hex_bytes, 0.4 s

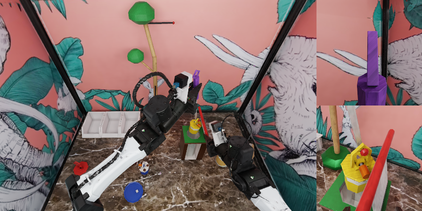R 217 583 396, -25 31 92, 94 -17 31, 41. L 128 338 432, 66 -28 70, 73 0 -69, 18. Camera 882, -1 71 70, 100 1 0

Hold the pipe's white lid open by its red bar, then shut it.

8008008008008008008F280D8048047F3808802FFF
